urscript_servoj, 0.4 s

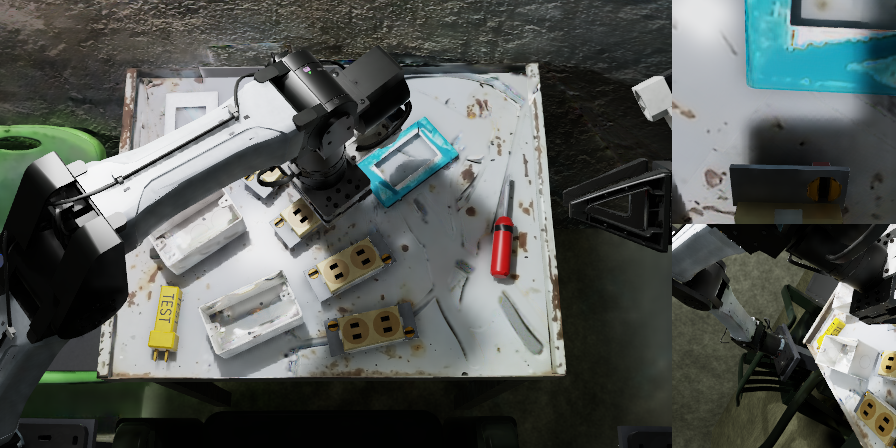R joints 10 64 42 -19 -75 20, 217 -199 903, 4 98 -17, 49 -17 -85, 56. L joints -50 139 122 -72 0 0, 306 37 690, 1 0 -100, -77 -64 -1, 57. Camera -1 -8 1504, 31 4 -95, 1 -100 -3
servoj([0.1685, 1.1214, 0.7416, -0.3313, -1.3009, 0.3466]) # right
rq_move(105) # right
servoj([-0.8684, 2.4340, 2.1288, -1.2550, -0.0003, 0.0044]) # left
rq_move(100) # left

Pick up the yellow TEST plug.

servoj([-0.8617, 2.3570, 2.2167, -1.4242, -0.0002, -0.0483]) # left
rq_move(98) # left
